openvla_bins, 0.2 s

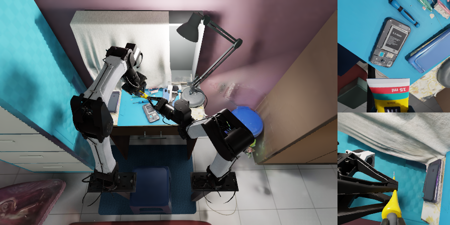R -86 -61 821, -80 -50 33, 20 29 94, 10. L -132 -90 832, 19 45 87, 63 -74 24, 27. Camera 856, 1 -52 -85

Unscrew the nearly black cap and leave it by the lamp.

128 128 128 195 170 102 0 128 128 128 128 128 127 0
